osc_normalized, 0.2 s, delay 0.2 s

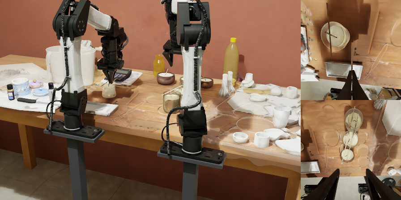R 322 -75 204, 22 -2 -97, -5 -100 1, 60. L 301 218 105, 10 5 -99, 11 -99 -4, 2. Camera -957 -442 602, 86 33 -38, 36 -93 0

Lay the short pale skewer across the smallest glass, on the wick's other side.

[0.000, 0.000, 0.000, 0.000, 0.000, 0.000, -0.27, 0.053, 0.040, 0.017, 0.002, 0.002, -0.012, 1.00]
